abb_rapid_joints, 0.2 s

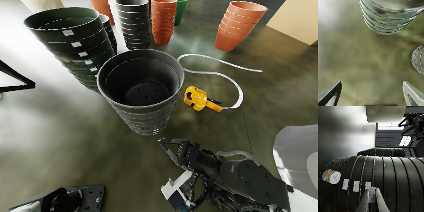R joints 59 46 4 36 -1 -90, 152 -30 161, 50 86 -10, 4 9 100, 10. L joints 12 76 97 -83 6 12, 275 330 300, 48 -1 -88, -3 -100 0, 94. Camera 112 -5 456, 51 -5 -86, -5 -100 3
T_ROB_R: MoveAbsJ [58.8,46.4,4.2,36.5,-1.4,-90.5], vmax, fine, tool0;
T_ROB_R: g_MoveTo 10.3;
T_ROB_L: MoveAbsJ [12.1,76.2,97.1,-83.1,6.5,12.3], vmax, fine, tool0;
T_ROB_L: g_MoveTo 94.0;

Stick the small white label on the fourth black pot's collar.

T_ROB_R: MoveAbsJ [57.8,51.7,4.7,46.8,-1.4,-90.2], vmax, fine, tool0;
T_ROB_R: g_MoveTo 6.7;
